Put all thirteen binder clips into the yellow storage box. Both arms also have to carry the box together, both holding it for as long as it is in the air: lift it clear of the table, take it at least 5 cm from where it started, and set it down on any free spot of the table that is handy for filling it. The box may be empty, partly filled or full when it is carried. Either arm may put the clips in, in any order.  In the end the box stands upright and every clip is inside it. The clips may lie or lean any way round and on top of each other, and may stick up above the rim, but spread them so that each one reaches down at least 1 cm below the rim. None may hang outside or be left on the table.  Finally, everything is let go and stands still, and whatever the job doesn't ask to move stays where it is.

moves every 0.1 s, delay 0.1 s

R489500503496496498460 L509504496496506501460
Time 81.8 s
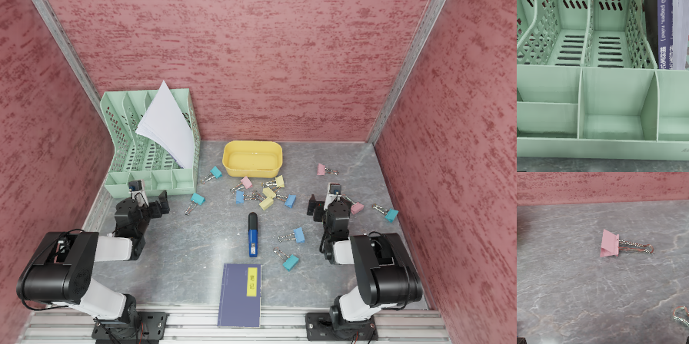C552 R564700378508533594600500492093 L409699380494532594599494509093

R477501507492492496460 L519507492493513503460
R469499511489488495477 L527509489490518504472
R463494514489486494500 L532507488490521505492
R464496512487486494500 L535509488489523506495
R463501509485486494500 L535510489488524506500
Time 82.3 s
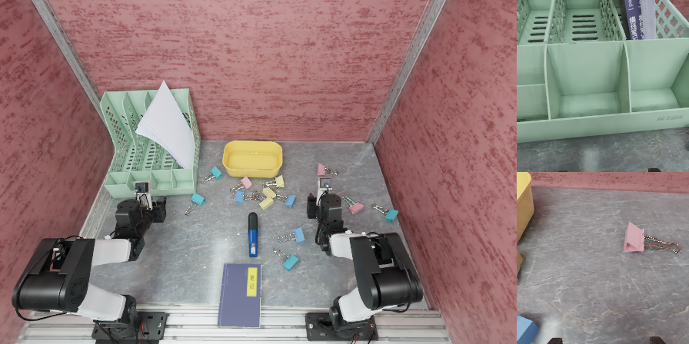C552 R555700382500543590600495502051 L415703376507542591600496495046

R463503507484486493500 L535509490489524506500
R463505506484485493500 L535508490489524506500
R464509506483485493500 L533509491489524506500
R464513505482485493500 L531509493489524506500
R464513504481485493500 L525509496490523505500
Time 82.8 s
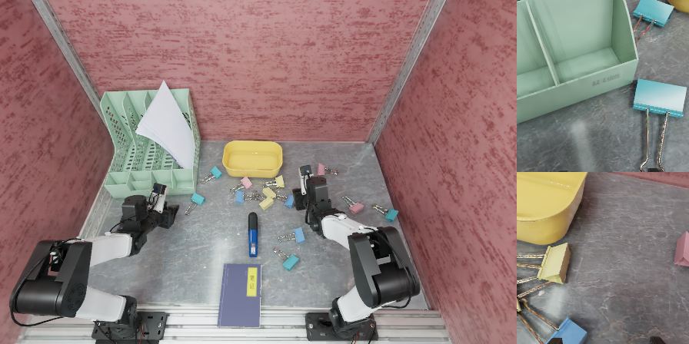C552 R542699387489557582597489521051 L427707373527556578595499468046

R463511504482485493500 L522513498489522505500
R463510504482485493500 L517515499491517504500
R463511503482485492500 L513513501495511502500
R464512502482484492500 L509509501497507501500
R465513501482484493500 L508506503499505500500
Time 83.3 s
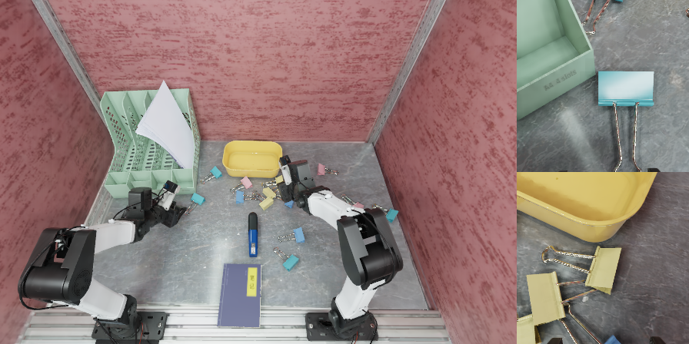C552 R529700392482571568592488537051 L432711374537565566588499452046

R476511497486489495500 L507500505501504500500
R479512496487490495500 L506497505502503500500
R480511495488490495500 L506495505503503500500
R479509499489490496500 L505494505503503500500
R481510499491491497500 L504494505503502500500
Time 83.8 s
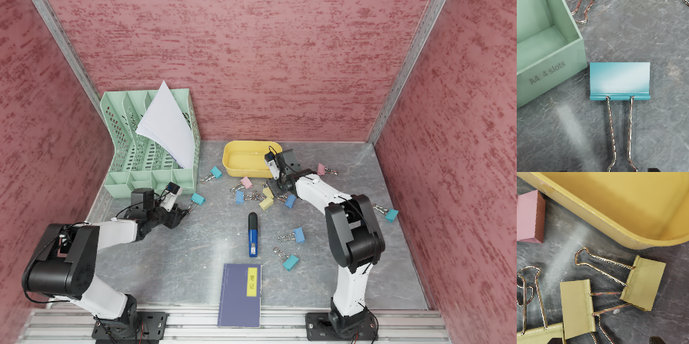C552 R519703395478582553584489552051 L433714373539567563587498450046

R486511498492493497500 L504494505503502500500
R488511498493494498500 L504495505502502500500
R490508498494495498500 L503496504
R490507499496496499500 L501497503
R491506500498497500500
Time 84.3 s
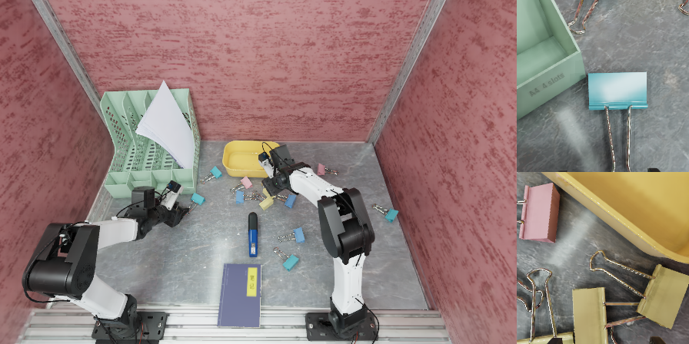C552 R516706396478586546581490558051 L434713375539566564586499448046

R491507500498497500500
R491507501499497500500
R491507502
R491504502
R491501503
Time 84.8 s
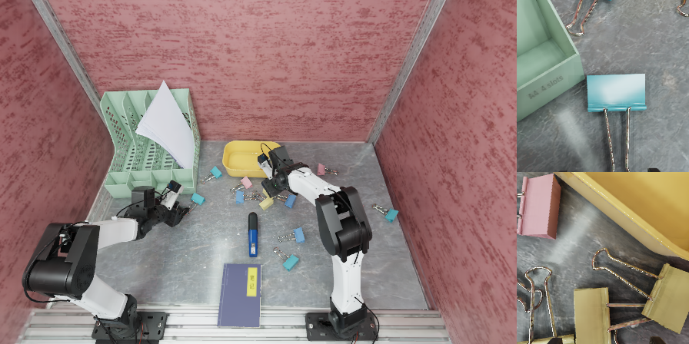C552 R516709395479587544580490559051 L434712375540566564585499448046

R491500502
R491500502
R491500502
R491500502
R493500502
R496499502
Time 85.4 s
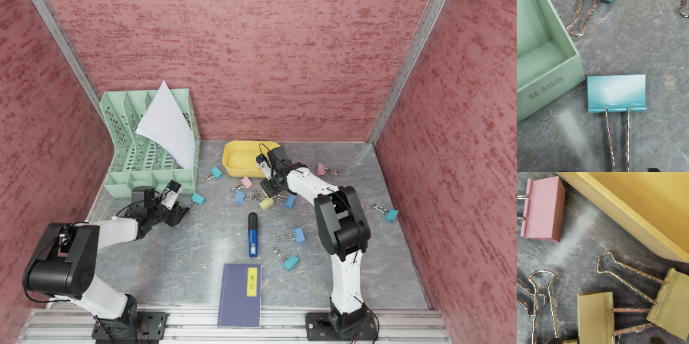C552 R514709396478587543580491560051 L434712375540566564585499448046

R498499501
R500499501
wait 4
R495509502498504494492 L506506502496500502500
R490516504496506488492 L512511506492500505500
R489524508496506489500 L514517511492499505500
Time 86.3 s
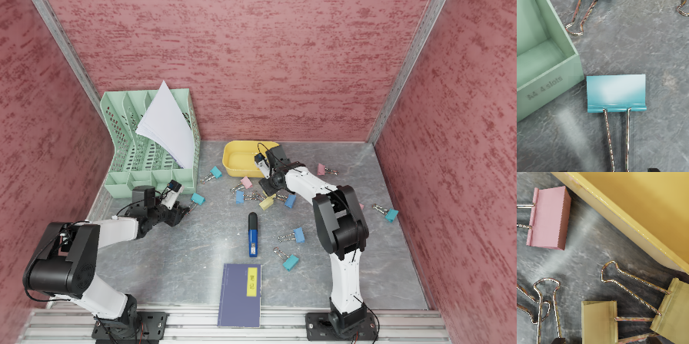C552 R512709397478587544579490560046 L435713375540567563585499447046

R495529507496506492500 L511521512494498504500
R508526505497506494500 L503522509496496502500
R511519504498506496500 L501517508498496501500
R511511504500505497500 L501507510501497501500
R509507505501504499500 L502500512503497500500
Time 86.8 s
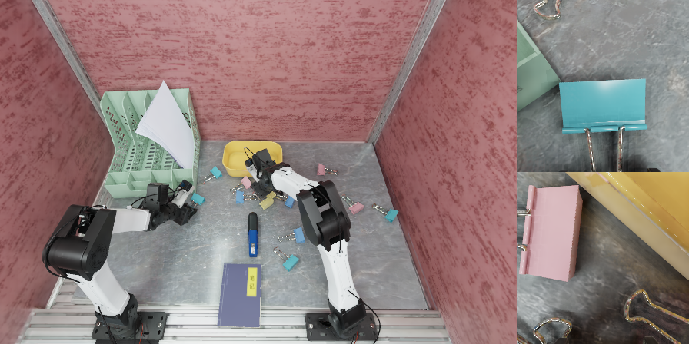C552 R507719399485590540578486560044 L440721378538573556584498446046

R508506504501504499500 L501501508502497500500
R508507503500504499500 L500501505502497500500
R509506501499504498500 L499500503
R510506500499504498500 L499500502
R510506500499504498500 L499501502
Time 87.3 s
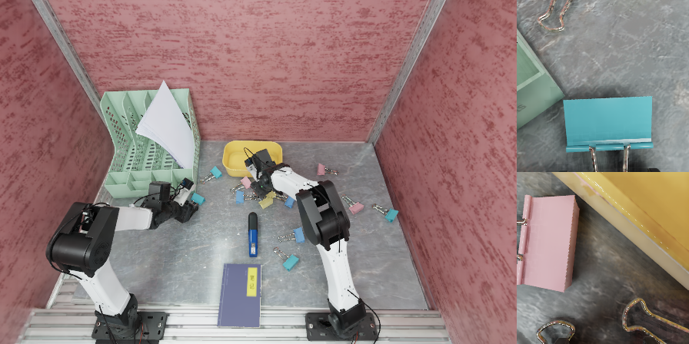C552 R506719400484589542579486560044 L440721380538572558585498447046

R510506500499504498500 L499501502
R509506500499504498500 L499501502501499500489
R508506499499503498500 L499500500501499500489
R507506498498502498469 L499501500500500500460
R505505497498501499469 L499501499500500500465
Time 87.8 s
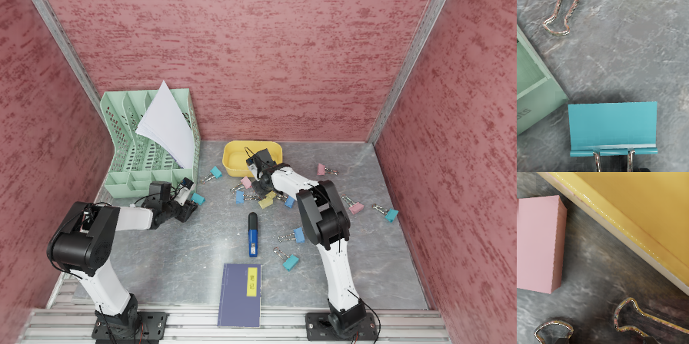C552 R508719401486589543580485558037 L440721381537572559585499448025

R503504496498500499484 L500502498499500500486
R500502495 L500502498499500500486
R500489493 L498492494499500500486
R501477492 L495482491
R502467491500502501500 L500473497
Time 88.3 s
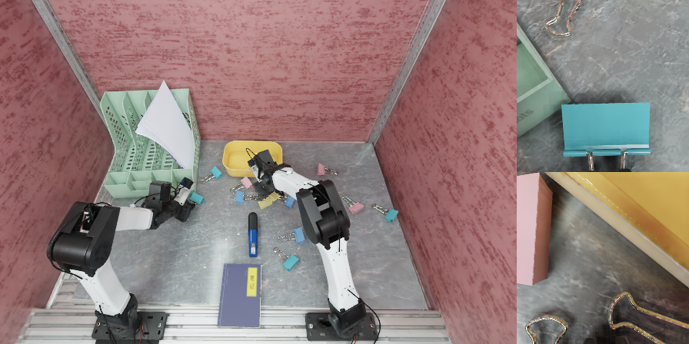C552 R510721400489591541581484557014 L440721381537572559586499448015

R503457492502505501500 L507464505
R502449495503507502500 L513460514
R503444498505509502500 L515457519
R499436503510512507500 L522453527
R496429507514515511500 L528450533
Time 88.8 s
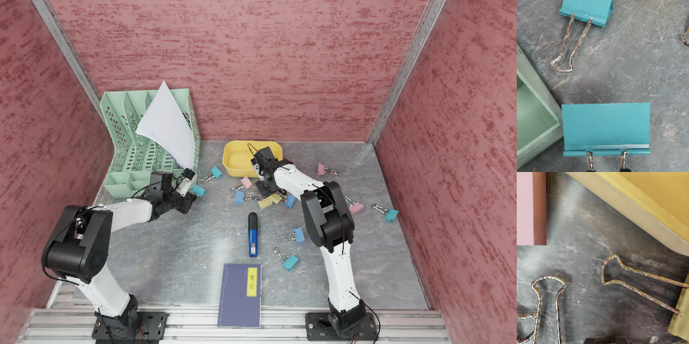C552 R512716396493593537584485552014 L443712384537572559585499448015

R494439508513511510500 L521463525
R494455506510507507500 L510487509497499501490
R493471504507503504500 L498508493493498502490
R493477503506501503500 L496512492493499502490
R493477503506500502500 L496507495495499502490
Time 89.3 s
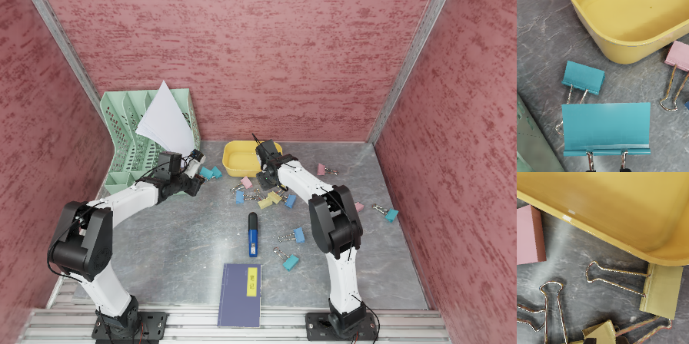C552 R513704398492589545591488540014 L451698394538569561585500447015

R492477503506499502500 L497504496497499501490
R493477503506499502500 L498502498
R495479504505499502500
R497484504504500502500
R499493504 L500498501
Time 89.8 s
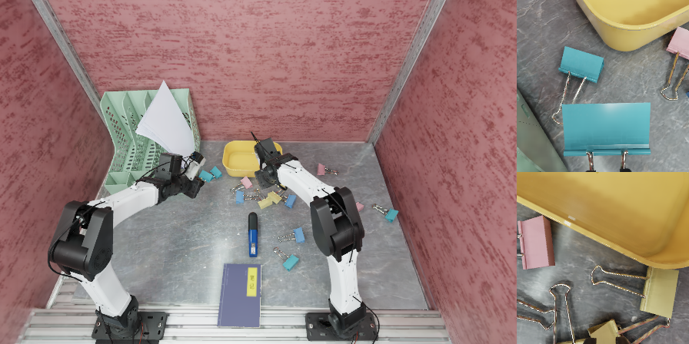C552 R512699398491587548591487540014 L451700393537572559585499448015

L500498501
R500502501 L500497501
R500502501 L500498501
R500502501 L500498501
R500502501 L500498501
R500502501 L500498501
R500502501 L500498501
R500502500 L500498501
R500503500 L500498501
R500503500 L500498501
R511504504499502501537 L508493509
R522505508499505501537 L515489516
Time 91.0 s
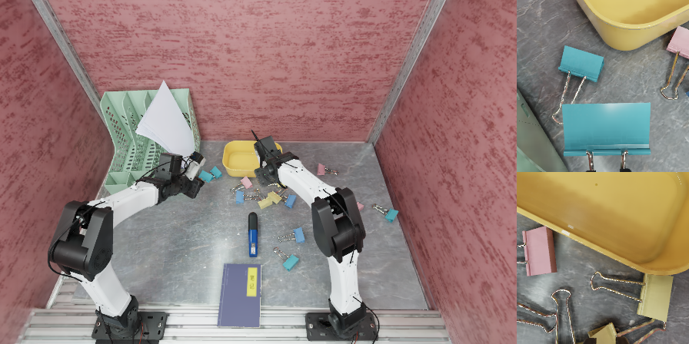C552 R511697398490586550591488539022 L451700393537572559585499448015

R530506511499508502520 L522486523
R536507513498509502500 L525490522499499501490
R536509512498509502500 L525496519497499501490
R533511510497508503500 L524500518496499501490
R531512510497508503500 L522501519495498502490
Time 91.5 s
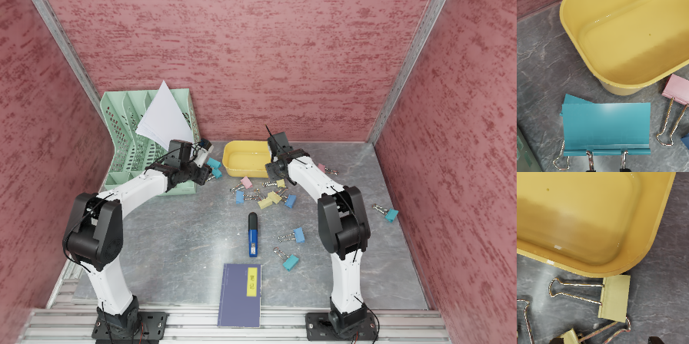C552 R521697403494585552595488530050 L458693402537570561586500448015

R531513511497508503500 L522502519496498502490
R531515511497509503500 L523503519496499502490
R531515513497509503500 L523505518496499502490
R530515513497508503500 L523508519496499502490
R530514514497508503500 L523510519496499502490
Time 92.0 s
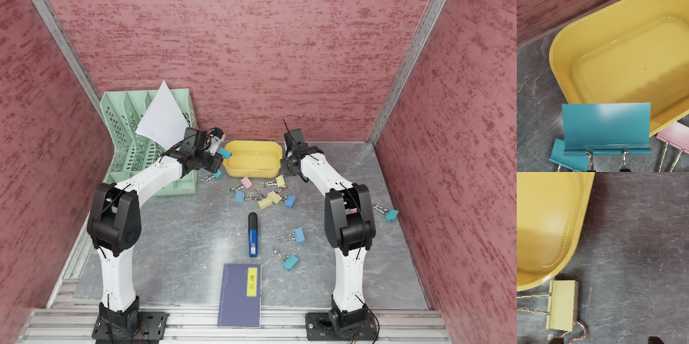C552 R536698409499585552598491517050 L468690413536570561586500449015

R531514513497508504500 L523513519496499502490
R531515512497508504500 L523515519496499502490
R531516511496508504500 L522519518496499502490
R530517511496508503500 L522522517496499502490
R530517511496508503500 L520527516496499502490
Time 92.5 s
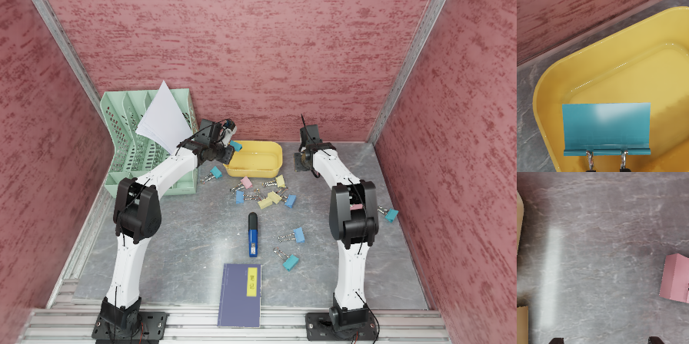C552 R549699415503585553600494505050 L478691424536570561586500450015

R530519509495509503500 L519531516496498502490
R531520509495509504500 L516535513496498502490
R531521509494509504500 L514537512496499502490
R530522508494508504500 L511538508496499502490
R528523507494508504500 L510536508497499502490
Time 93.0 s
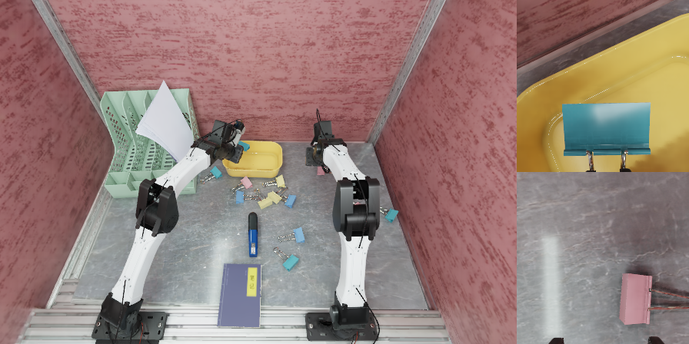C552 R562701422507585553600496492050 L484701432535571561587499451015

R522525504494506504500 L507531504497499502490
R516526503494505503500 L507527503
R508526502495503503500 L505518500
R503526501495501502500 L504512499
R502524500495501502500 L504508498
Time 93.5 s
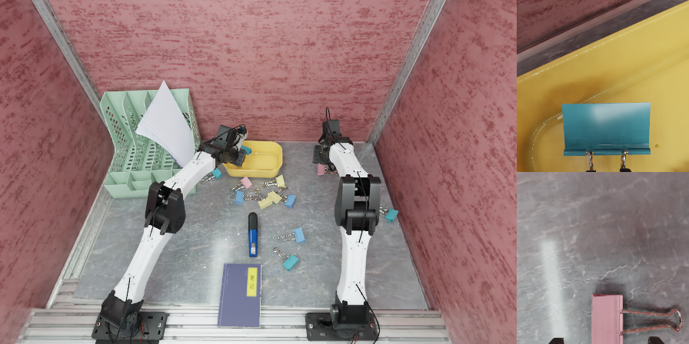C552 R569705426509586551599498484050 L486709434533573560588499452015

R502521501496500502500 L504507498
R502518500497500502500 L504507498499501501516
R502516498497500502500 L504507498499501501516
R502514497497500501500 L504493499501501500514
R502515497497500501500 L503479499503501499500
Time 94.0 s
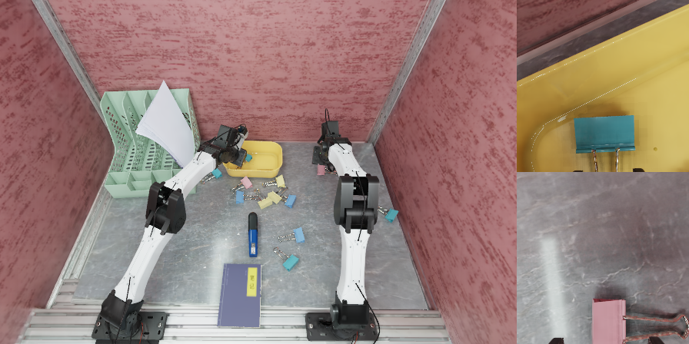C552 R569707427509586550599499484050 L487709434534572560588499452029

R502515497496500501500 L501478500503500499500
R502515497496500502500 L498470489502501500500
R502514497497500501500 L495461478501502500500
R502510497 L494451469
R501504498 L500442470504504499500
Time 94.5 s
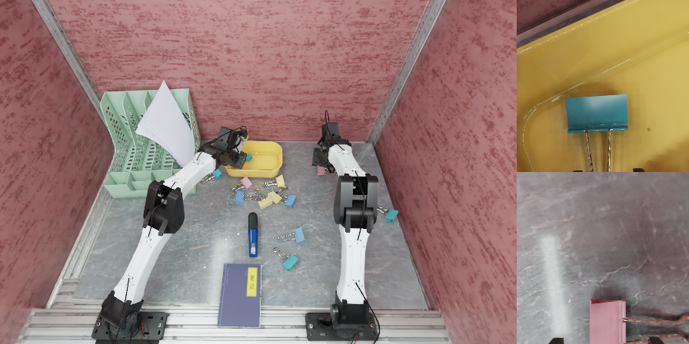C552 R570710427509587548599499484050 L485710429532576556587499451030

R499502498 L506443473505505499500
R499502498 L511456472503506499539
R499502498 L512472468500506501539
R499502498 L512484464498506503519
R499502498 L512486463497506503500
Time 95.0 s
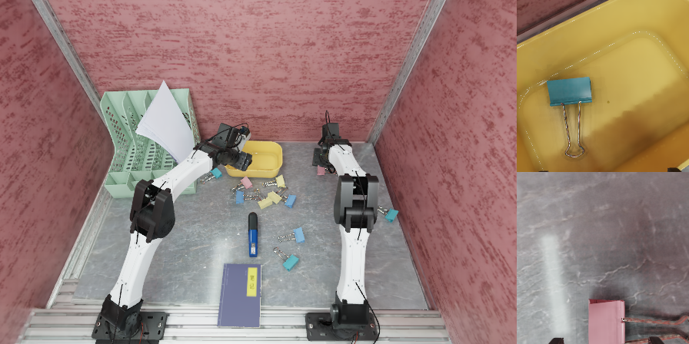C552 R570710426508587548599499484050 L488697420535575556585499448068

L513485464498506503500
L513484466498505503500
L513485467499505503500
L513488468498504503500
L513491468498504503500
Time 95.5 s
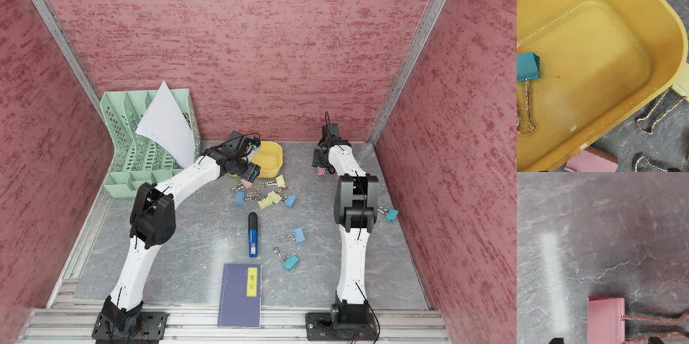C552 R570711426508588547599499484050 L497699406536580548580500440068

L513493469497504502500
L513494470497504502500
L514494471497503502500
L515496472497503502500
L515500472497503503500
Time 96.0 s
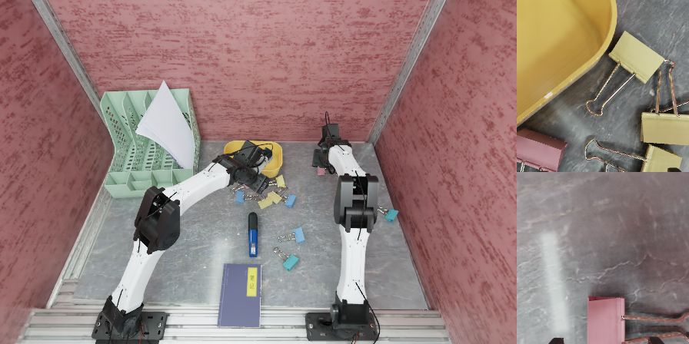C552 R570711426508588547599499484050 L506702395535584541576500435068

L514503475497503503500
L511506480497503503500
L506506486497502502500
L503510491497501502500
L502512494497500502500
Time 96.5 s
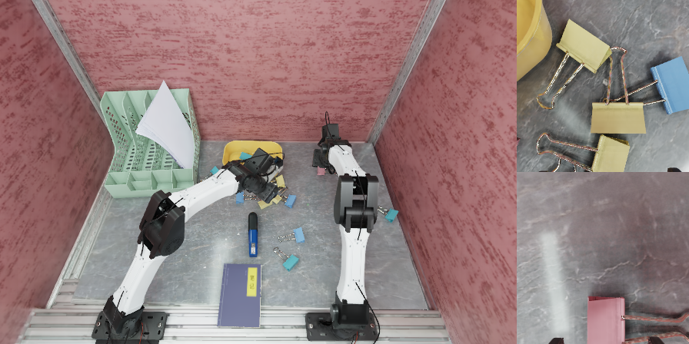C552 R570711426508588547599499484050 L513703386536586537572500431068

L503514494497501503500
L502510495497501502500
L502508497
L500507500
L501508501
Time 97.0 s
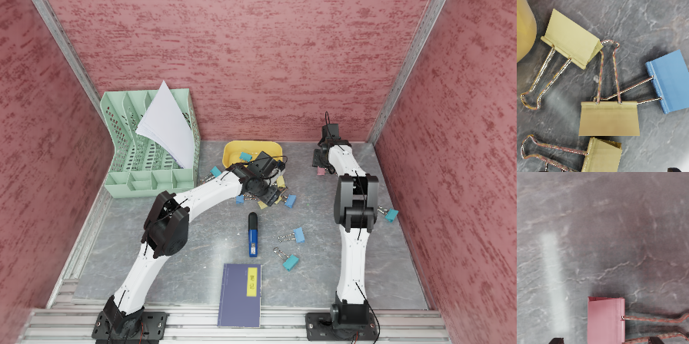C552 R570711426508588547599499484050 L514706385535587535572500430068

L501510501
L501510501
L501506501
L501502501
hold
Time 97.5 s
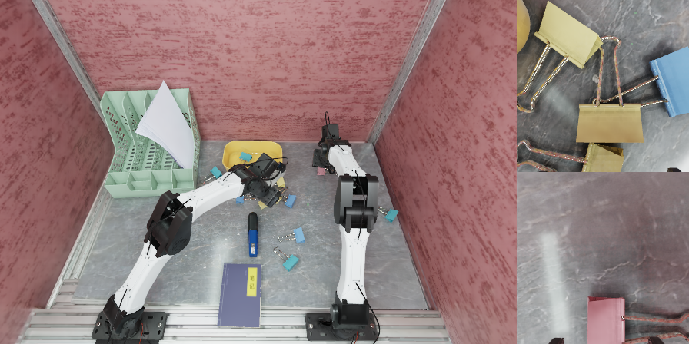C552 R570711426508588547599499484050 L514710386534588534572500430068

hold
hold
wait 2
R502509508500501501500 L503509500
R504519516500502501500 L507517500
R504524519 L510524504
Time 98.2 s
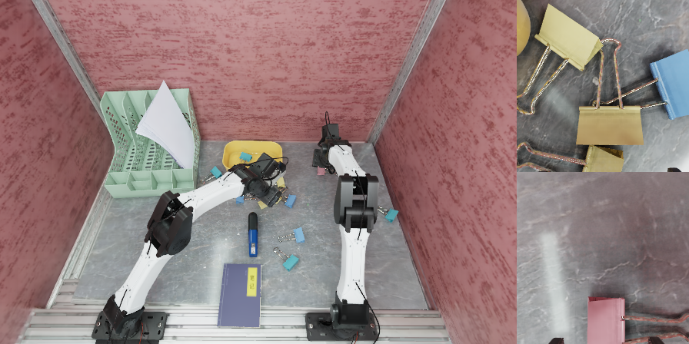C552 R570711427508587548599499484050 L515710386534588534572500430068

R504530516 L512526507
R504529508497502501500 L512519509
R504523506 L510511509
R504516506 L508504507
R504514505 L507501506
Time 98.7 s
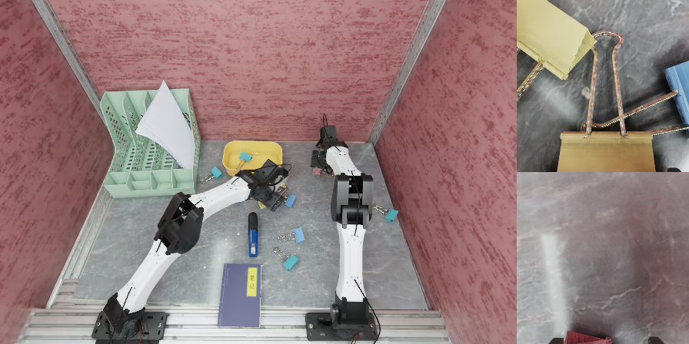C552 R570718431508588547599500484050 L518720387533589533572499430068

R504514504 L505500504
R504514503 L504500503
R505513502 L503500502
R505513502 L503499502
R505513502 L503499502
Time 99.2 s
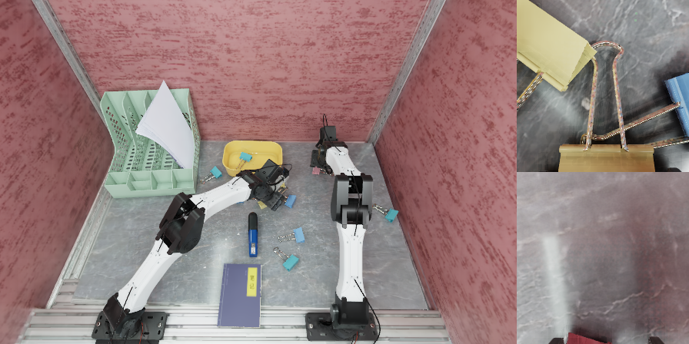C552 R569718432507587548599500484050 L519721388533588533572499430068

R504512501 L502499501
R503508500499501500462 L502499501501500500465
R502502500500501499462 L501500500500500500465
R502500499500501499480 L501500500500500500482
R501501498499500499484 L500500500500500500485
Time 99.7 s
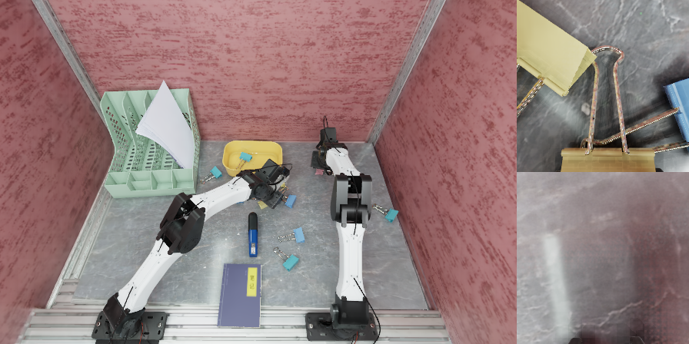C552 R570721432508587548598501483029 L519721389534588534572499430049

R500501498499500499484 L500500500500500500485
R499500499499500499484 L500500500500500500485
hold
hold
R498489497 L500491496
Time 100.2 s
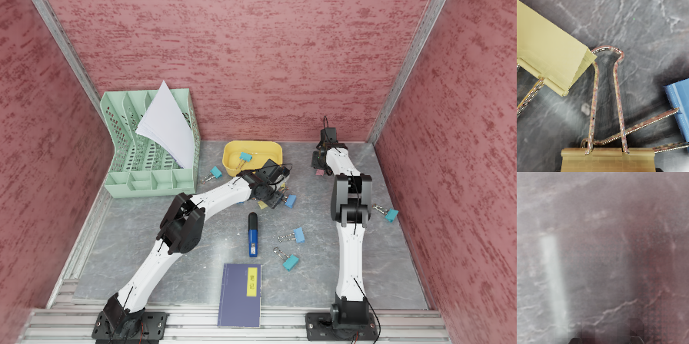C552 R571721432509588547598500482029 L519721389534588534572499430049

R498479494 L500481492
R487460498 L501463489
R476441501 L500444486
R459429505505492501490 L499430491505495497490
R442436503507484501490 L496421497511489493490
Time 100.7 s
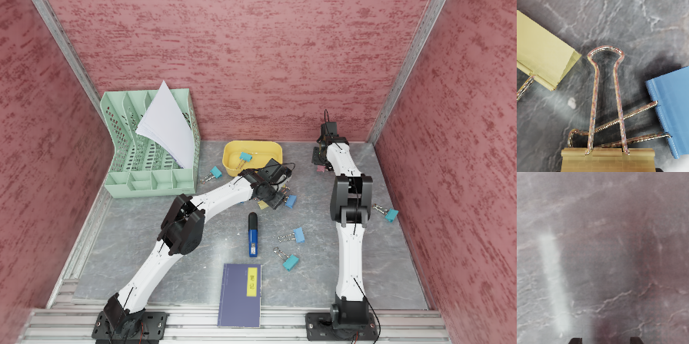C552 R569711433509587548598500481029 L521717386533588533571499430049

R452469492501485501490 L493436499510489494490
R470478492500489501490 L493455501508492495490
R489475496503494501490 L495474504505495497490
R496474499504497501490 L493487503502496499490
R498473501505497501490 L493487502502497499490
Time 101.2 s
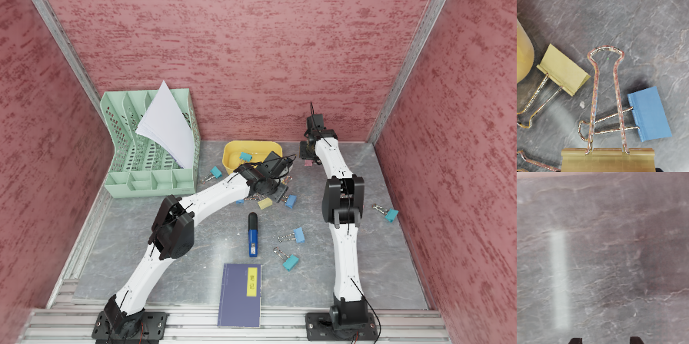C552 R555706432503588548600500493029 L521702386535584542577500436049

R498473501505498501490 L493487501
R499474501505498501490 L494487501
R499481501504499501490 L497484502503500498490
R500492500 L500484502503500498490
R500504500 L501490501
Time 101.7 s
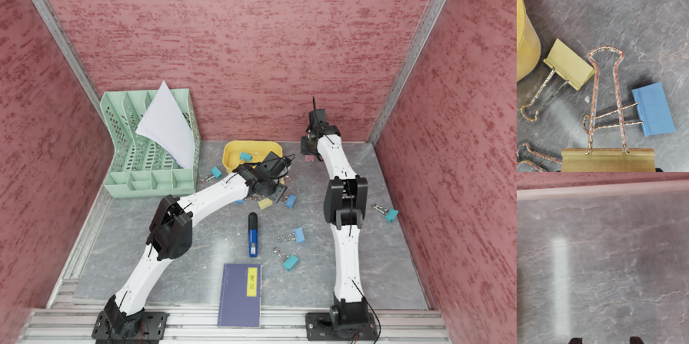C552 R555698433502585552600501495029 L520701385534584543578501437049

R500510500 L501498501
R500509500 L500503501
R500508500 L500504500
R500507501 L501504500
R500504502 L501504500
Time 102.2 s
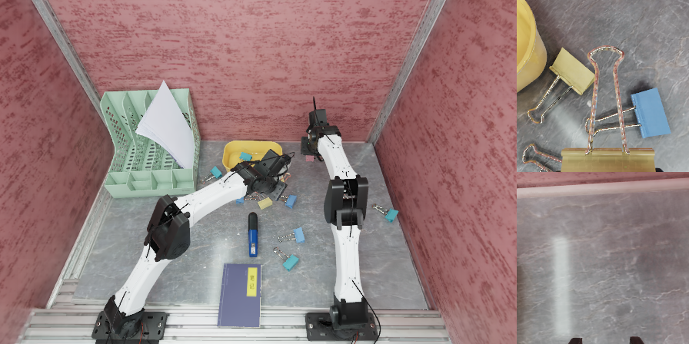C552 R555698432502585552600501495029 L520698386535582545578501437049

R500503502 L500503500
R500503502 L500503500
R500503501 L500504500
R500503501 L501503500
R500503501 L501503500
R500503501 L500503500
R500503501 L500503500
R500503501 L500503500
L500503500
L500503500
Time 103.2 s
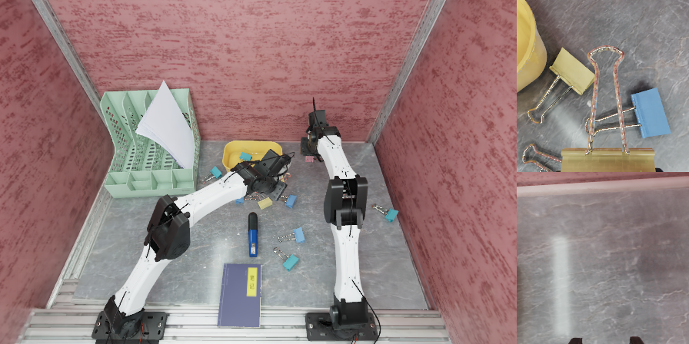C552 R555700432502586552600501495029 L520698386535582545578501437049

R500498500 L501503500
L501503500
L500503500
L500503500
L492494507499498499490
L484486513499496498490
L476484523499494497490
L467486531498493496490
L463487534498492496490
L474492522498495497490
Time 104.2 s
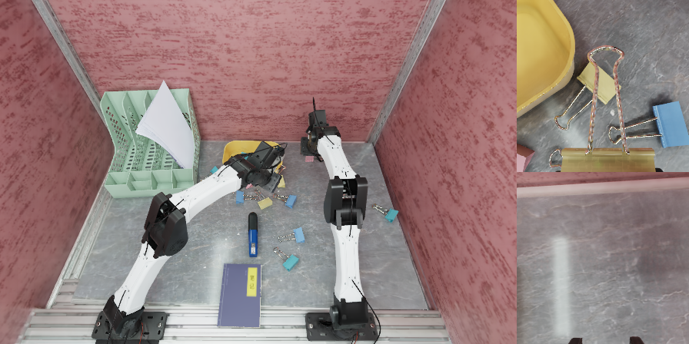C552 R555699433502585552600501495029 L514694393535581547581499442049

L478496520498496497490
L479500521498496497490
L476501527498495496490
L480503521497496497490
L476507525497495497490
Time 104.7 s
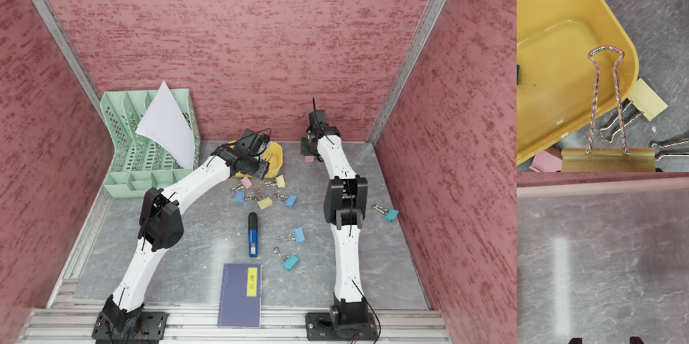C552 R555699433502585552600501495029 L505691404535579551586495449049

L476510525497495497490
L476512529497495496490
L481510521497496497490
L483511520497496497490
L485512517497497497490
